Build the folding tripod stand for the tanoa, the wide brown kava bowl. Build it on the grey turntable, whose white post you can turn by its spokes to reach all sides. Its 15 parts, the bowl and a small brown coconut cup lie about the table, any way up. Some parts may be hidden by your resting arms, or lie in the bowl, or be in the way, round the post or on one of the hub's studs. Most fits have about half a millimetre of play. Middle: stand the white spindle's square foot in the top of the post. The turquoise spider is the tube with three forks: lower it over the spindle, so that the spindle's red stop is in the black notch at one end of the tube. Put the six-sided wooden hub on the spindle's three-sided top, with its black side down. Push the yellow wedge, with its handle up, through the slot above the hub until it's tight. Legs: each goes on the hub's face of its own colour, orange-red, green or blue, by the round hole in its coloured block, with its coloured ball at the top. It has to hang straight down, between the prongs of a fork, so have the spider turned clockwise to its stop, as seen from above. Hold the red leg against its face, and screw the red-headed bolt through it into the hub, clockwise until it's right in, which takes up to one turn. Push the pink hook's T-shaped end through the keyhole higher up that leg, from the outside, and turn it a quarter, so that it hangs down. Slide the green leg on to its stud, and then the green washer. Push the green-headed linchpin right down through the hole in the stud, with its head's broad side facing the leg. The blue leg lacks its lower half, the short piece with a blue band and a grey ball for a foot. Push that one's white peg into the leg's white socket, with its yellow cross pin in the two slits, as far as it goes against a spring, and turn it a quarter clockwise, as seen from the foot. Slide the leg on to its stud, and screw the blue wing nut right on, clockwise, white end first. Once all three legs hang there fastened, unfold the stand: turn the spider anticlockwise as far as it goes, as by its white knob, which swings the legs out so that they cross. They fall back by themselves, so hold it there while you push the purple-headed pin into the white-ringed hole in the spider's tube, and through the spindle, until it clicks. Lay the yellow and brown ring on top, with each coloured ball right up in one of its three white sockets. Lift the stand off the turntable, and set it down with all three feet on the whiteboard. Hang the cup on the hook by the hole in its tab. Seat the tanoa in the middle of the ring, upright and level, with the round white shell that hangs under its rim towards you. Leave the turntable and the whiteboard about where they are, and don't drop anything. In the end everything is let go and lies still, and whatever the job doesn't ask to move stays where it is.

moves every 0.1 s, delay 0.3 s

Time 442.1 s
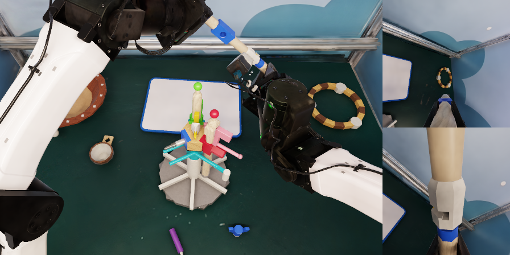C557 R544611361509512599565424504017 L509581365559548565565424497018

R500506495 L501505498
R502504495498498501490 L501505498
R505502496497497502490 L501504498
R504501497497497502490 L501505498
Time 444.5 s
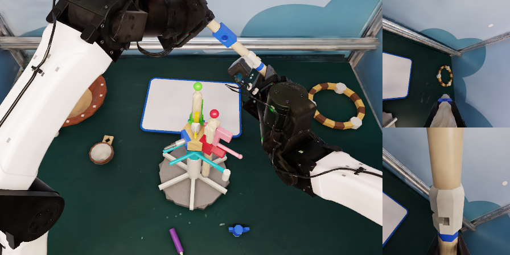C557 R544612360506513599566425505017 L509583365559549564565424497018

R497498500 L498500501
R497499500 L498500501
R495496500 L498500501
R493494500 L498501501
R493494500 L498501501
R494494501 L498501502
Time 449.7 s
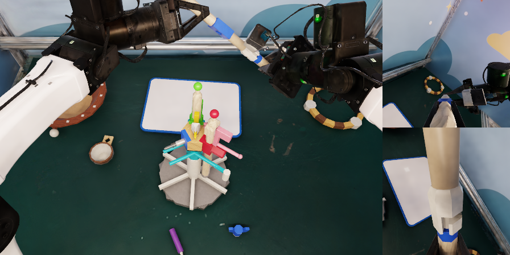C557 R542610362460562567549453573017 L508579365591505542538446425017

R501503499 L501503498
R501498500 L501498499503501501490
R501497501 L501497499503501500490
R501497501 L500497499503501500490
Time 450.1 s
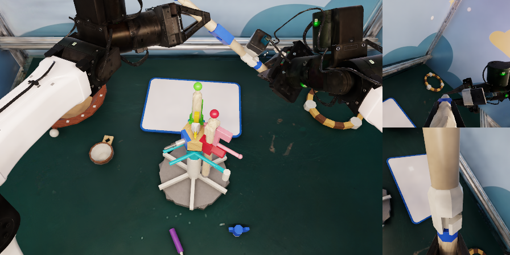C557 R542613360459565564549456575017 L509582365591508541538444427017

R501497501 L500497499
R501497501 L500497499
R501497501 L500497499
R501497501 L500497499
R501497500 L500497499
R501497500 L500498499
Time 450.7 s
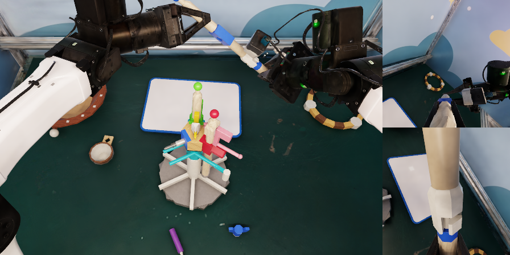C557 R542613360459565564549456576017 L509582365591508541538444426017

R501498500 L500498499
R501498500 L500498499
R501498499
R501498499
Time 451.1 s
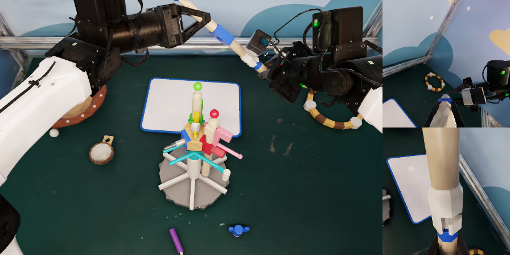C557 R542613361459565564549456575017 L509582365591508541538445426017

R503498502502501499490
R504498504505502498490
R505501503505502498490
R507504502504502497490
R507503502503502497520
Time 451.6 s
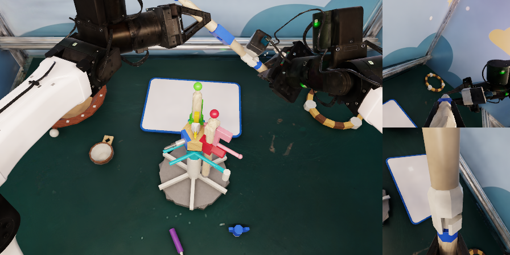C557 R542613361459564565549455575017 L509582365591507541538446425017

R506503502502501496520 L499498501
R508501498501501496517 L498498502497499499490
R516509495498504493500 L492489506498495497490
R518505492498505493500 L491488506498495497490
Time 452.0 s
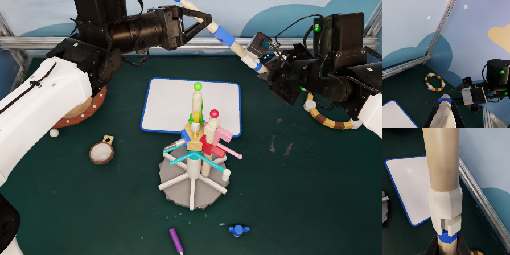C557 R541612361456560567549454574028 L510583364592508538537448423017

R521503488498505493500 L492489506498495497490
R524502487497506492500 L493489505499495498490
R528508487494507491500 L494486505502496498490
R527523492491508490500 L494483505504496498490
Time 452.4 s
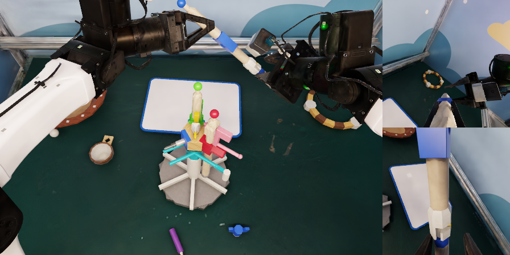C557 R540607358453557568549452573036 L511585363593510537536446424017

R526534497488508489500 L495482504505496498490
R524539500487508488500 L496482503506497498490
R523541500487508488500 L497483502506498498490
R524540501487509488500 L498485500505499498490
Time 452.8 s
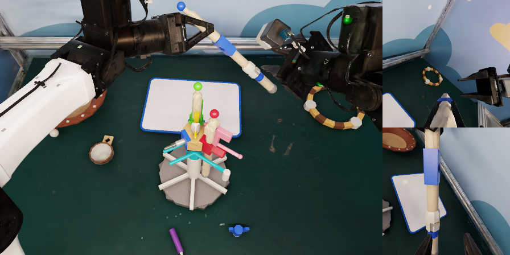C557 R541597354450549571549448570036 L511586363592512537537443427017

R524539501487509488500 L498488499504500498490
R522538502488509489500 L498492499503500499490
R519534502489508490500 L498494498
R515526501491507492500 L498495498
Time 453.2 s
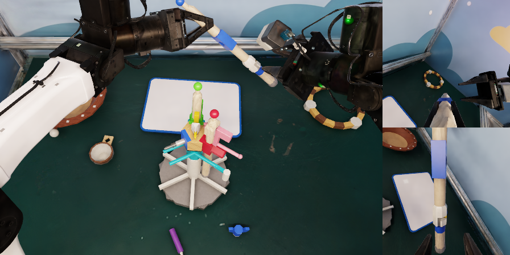C557 R541598354450551570548448571036 L510584364592510539537444426017

R512517499494505494500 L499496498
R508508499497504497500 L499496498
R504502500 L499496498
L500497498
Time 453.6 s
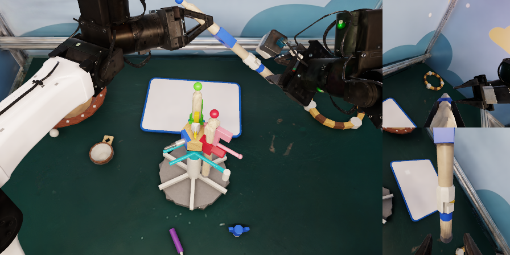C557 R545606354458560568548451573036 L510583365592509539537445425017

L500498498
hold
R498499500
R498499500
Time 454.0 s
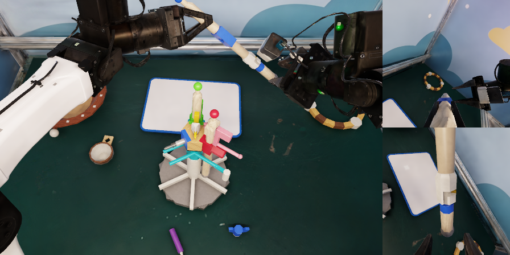C557 R547607354461562568548451573036 L510582364592508539537446425017

R498499500 L501502500
R498499500
R498499500 L501502500
hold
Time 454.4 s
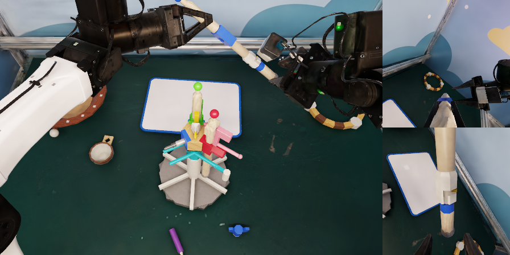C557 R547607354461562568549451572036 L510582364592508539537446425017

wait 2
R500498491502502503500 L493505502499500504490
R500497482503504505500 L486507504498500509490
R502496468503506507500 L476508505498500512490
R503489462505507508500 L469510506499500515490
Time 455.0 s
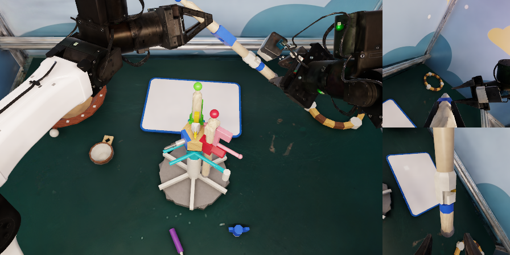C557 R547608354461562568549452572036 L510582364592508539537446424017

R503487465506507507500 L472517504497500514490
R503491465505507507500 L474523499496501515490
R504497464503508508500 L476526495496502516490
R505501463502508508500 L476525493497503516490
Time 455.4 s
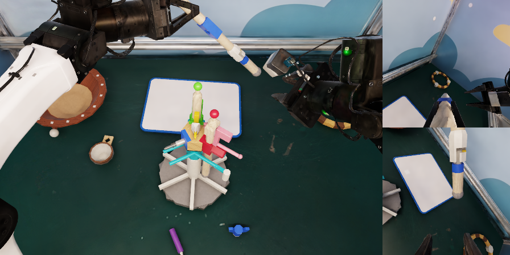C557 R548609344461559570556454569036 L502579367589514543544453423017

R506500462502507508500 L474523489499503516490
R506498461503507508500 L474524485499504517490
R505499463503507508500 L475524482499504517490
R504500461502506508500 L474522473500505518490
